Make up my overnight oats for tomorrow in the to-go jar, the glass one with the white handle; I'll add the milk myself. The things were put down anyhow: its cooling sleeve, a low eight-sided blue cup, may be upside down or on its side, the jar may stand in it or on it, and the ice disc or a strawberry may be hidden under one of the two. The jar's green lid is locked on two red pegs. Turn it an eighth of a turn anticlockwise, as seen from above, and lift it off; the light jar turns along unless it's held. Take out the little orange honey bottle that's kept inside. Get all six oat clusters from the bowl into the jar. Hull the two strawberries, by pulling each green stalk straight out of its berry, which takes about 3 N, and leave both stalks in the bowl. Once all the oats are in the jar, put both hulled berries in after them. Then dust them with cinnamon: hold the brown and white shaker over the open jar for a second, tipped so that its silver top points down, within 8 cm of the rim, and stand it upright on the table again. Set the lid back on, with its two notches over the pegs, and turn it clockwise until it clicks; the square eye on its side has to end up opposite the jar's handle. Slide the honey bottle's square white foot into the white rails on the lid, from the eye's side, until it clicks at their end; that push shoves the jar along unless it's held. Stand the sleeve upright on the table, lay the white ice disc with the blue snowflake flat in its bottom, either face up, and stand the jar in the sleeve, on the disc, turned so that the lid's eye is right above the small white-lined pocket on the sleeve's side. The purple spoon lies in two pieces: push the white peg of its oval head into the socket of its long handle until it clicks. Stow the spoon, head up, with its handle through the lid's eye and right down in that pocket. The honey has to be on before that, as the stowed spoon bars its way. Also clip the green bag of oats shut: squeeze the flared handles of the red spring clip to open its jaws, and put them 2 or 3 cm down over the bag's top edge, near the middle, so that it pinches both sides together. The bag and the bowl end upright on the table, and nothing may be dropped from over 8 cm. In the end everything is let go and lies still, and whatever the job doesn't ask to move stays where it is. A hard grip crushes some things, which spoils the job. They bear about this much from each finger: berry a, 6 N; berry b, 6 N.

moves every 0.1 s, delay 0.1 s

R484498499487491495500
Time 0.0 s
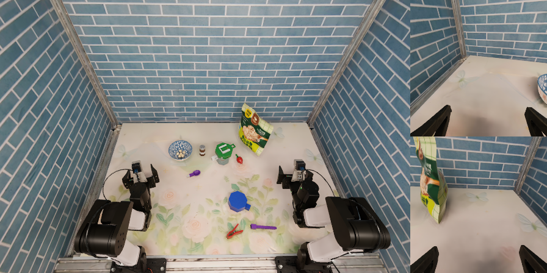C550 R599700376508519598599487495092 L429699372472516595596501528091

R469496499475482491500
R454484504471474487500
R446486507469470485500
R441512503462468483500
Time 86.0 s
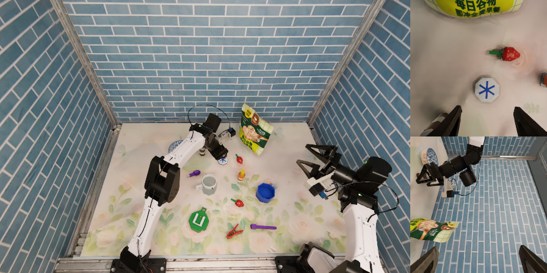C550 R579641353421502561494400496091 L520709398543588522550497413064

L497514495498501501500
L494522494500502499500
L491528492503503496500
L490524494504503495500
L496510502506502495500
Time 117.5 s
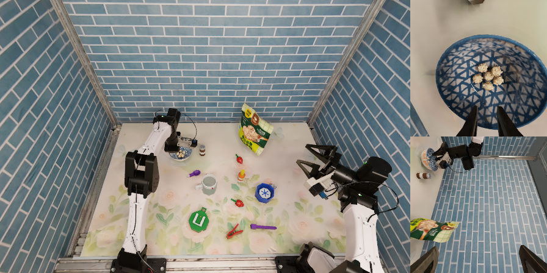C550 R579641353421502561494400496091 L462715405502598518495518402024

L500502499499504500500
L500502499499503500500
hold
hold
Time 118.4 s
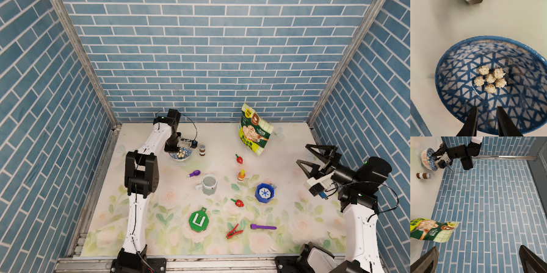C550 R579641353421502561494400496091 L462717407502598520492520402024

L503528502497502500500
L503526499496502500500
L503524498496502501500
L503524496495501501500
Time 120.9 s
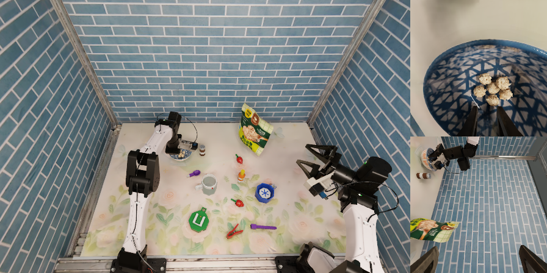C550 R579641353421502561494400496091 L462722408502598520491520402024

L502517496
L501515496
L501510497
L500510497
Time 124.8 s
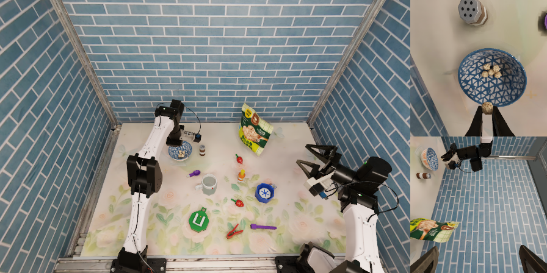C550 R579641353421502561494400496091 L469701403503598519488519403013

L557470435497499496500
L550479430497497496500
L548483434500496495500
L546499435501495495500
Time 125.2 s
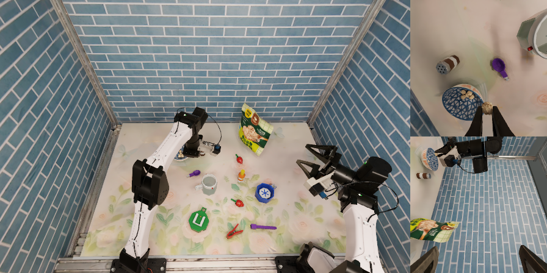C550 R579641353421502561494400496091 L489695381504599511482512402013

L546511436501495494500
L530509459502495495500
L516501484503494495500
L505491504505493495500
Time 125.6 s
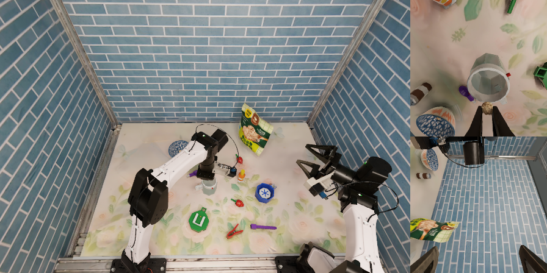C550 R579641353421502561494400496091 L503700360504600507479507402013

L499490508505493495500
L498505505504495496500
L499521504504496496500
L498530502503497497500
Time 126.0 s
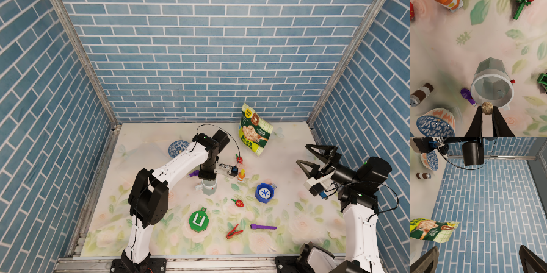C550 R579641353421502561494400496091 L504702361505599509483510402013

L499529504504497496500
L502513507505497495500
L503502508505497495500
L502493508505497495500
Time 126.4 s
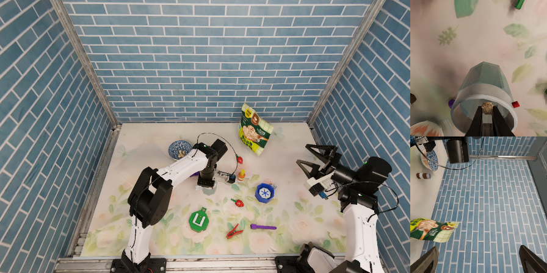C550 R579641353421502561494400496091 L502713360504600508483508402013

L500493505504497496500
L499494503503497497500
L498494502502497498500
L497494501502497498500
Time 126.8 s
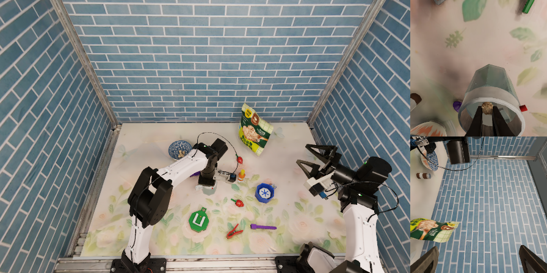C550 R579641353421502561494400496091 L503713361506599510483511402013

L497494501502497498500
L497494501502497498500
L497494501502497498500
L497494501502497498500
L497493501502497498500
L498493502502498498500
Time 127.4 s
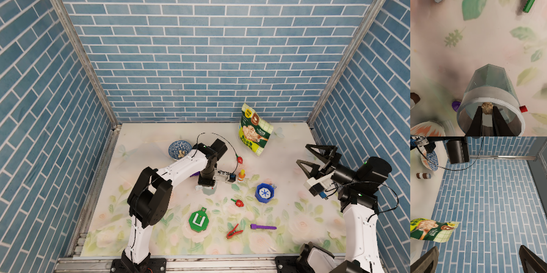C550 R579641353421502561494400496091 L503713361506599510484511402013

L500494502
L500497501
hold
hold
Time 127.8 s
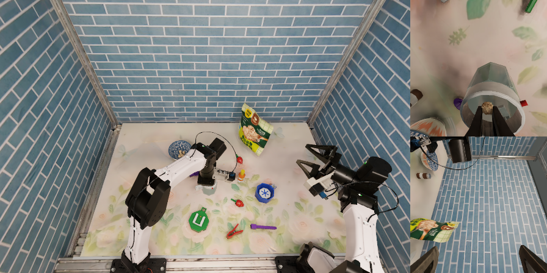C550 R579641353421502561494400496091 L503712361507599511486512402013

hold
hold
L500499500500500500514
L500499500500500500507
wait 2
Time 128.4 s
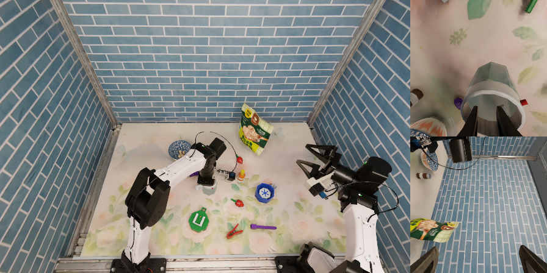C550 R579641353421502561494400496091 L503711361507599512486513402022

hold
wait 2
L498467498499500501500
L495434498498500502500
L492430509498488499500
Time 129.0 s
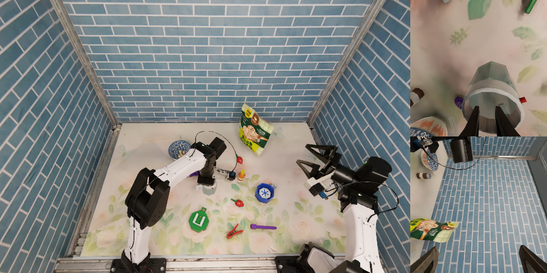C550 R579641353421502561494400496091 L503708362507599512486512402020

L487447516497475497500
L476486518491463498500
L473508520488457498500
L476520526488453497500
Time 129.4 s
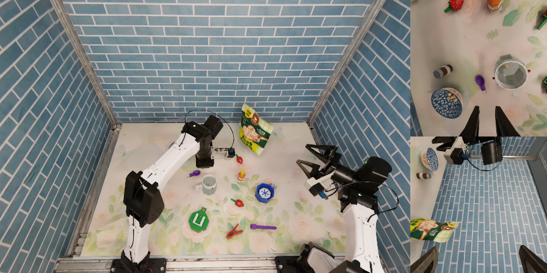C550 R579641353421502561494400496091 L500686370511598518511517402020

L479521529489452496500
L480521532492451494504
L480521533493450493500
L480525533494450493505
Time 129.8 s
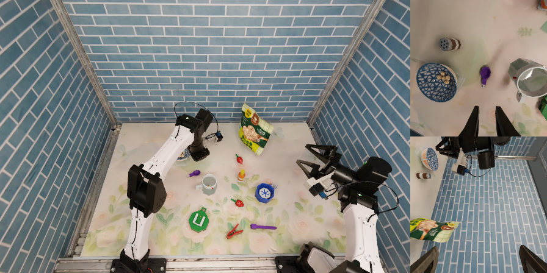C550 R579641353421502561494400496091 L491690378507599515556509417022

L481528537495450492500
L481531537495450492500
L480532537496450492500
L480530538497450491500
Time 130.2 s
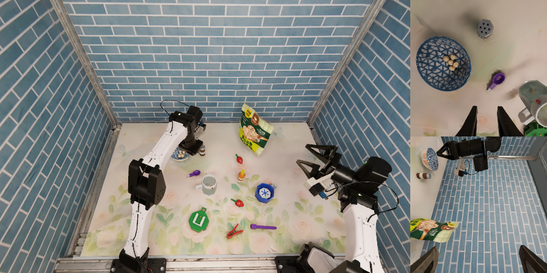C550 R579641353421502561494400496091 L483696388506599514589501454025

L479529538497450491500
L479528538498449491500
L478530537498449491500
L476533534497450491500
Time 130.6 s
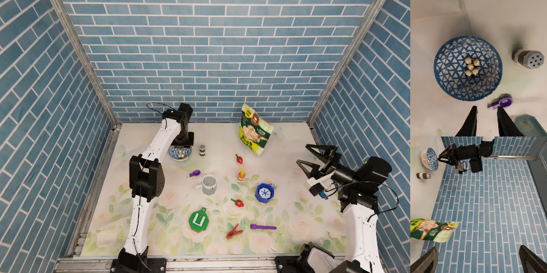C550 R579641353421502561494400496091 L475702398506599516600494503025

L476536534497450491500
L484529524498464493500
L493523513497478496500
L502515504498490498500
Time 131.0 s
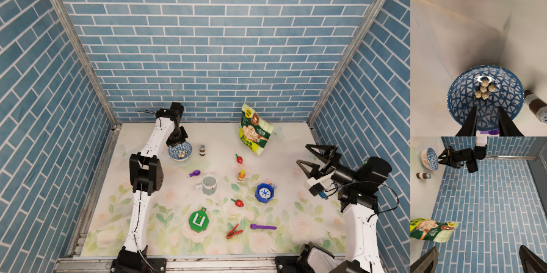C550 R579641353421502561494400496091 L467709407505598518588487546025

L506512502498496499500
L506514500
L506514500
L506514500
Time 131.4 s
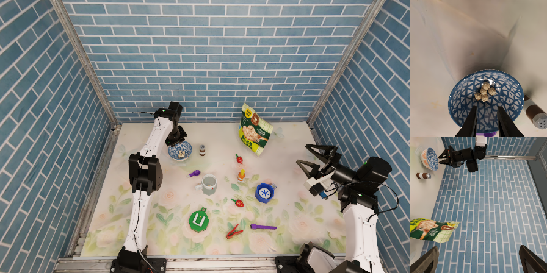C550 R579641353421502561494400496091 L466709408506598519584485552025

L506515500
L505514500
L503510499
L502506500
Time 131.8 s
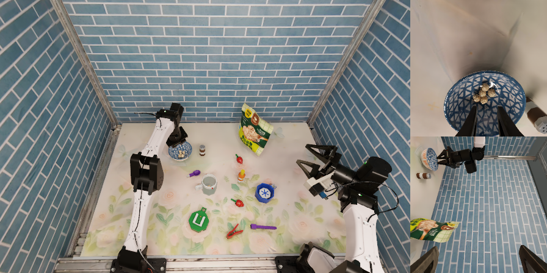C550 R579641353421502561494400496091 L467711408506598517584486552025

L501503500
L501503500
L501504500
L501504499
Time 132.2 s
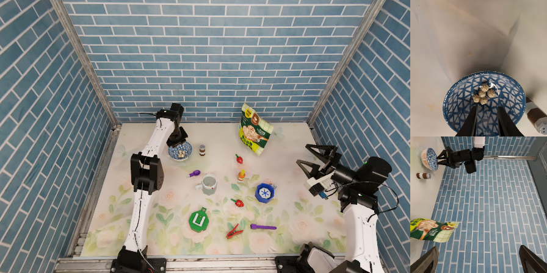C550 R579641353421502561494400496091 L467711408506598517584486552025

L501504499
L501505499
L501505499
L501505499
L501505499
L501505499
L501505499
L501505499
L501505499
L501504499
L502508497499493498500
L502510496499486497500
L502508495499487497500
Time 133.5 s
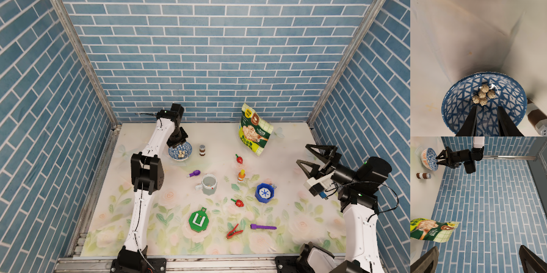C550 R579641353421502561494400496091 L467714408505599516583487555025

L502495499502491498500
L502483504506496498500
L501482504506498498500
L501491505505499499500
